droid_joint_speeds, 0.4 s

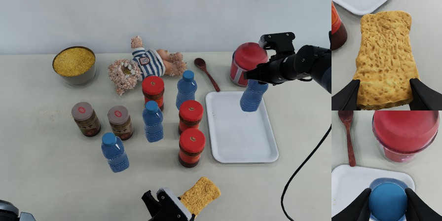R joints 4 107 -79 14 32 -14, 481 -260 169, 57 7 -82, 13 -99 0, 33. L joints -86 101 -24 -46 -41 17, 137 -26 76, 53 -62 -58, -76 -65 0, 45. Camera 12 24 702, 55 0 -84, -1 -100 0

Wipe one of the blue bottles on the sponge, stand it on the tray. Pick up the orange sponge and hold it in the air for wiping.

[-0.01, 0.06, 0.01, 0.06, -0.07, -0.07, 1.00, 0.00, 0.00, 0.00, 0.00, 0.00, 0.00, 1.00]
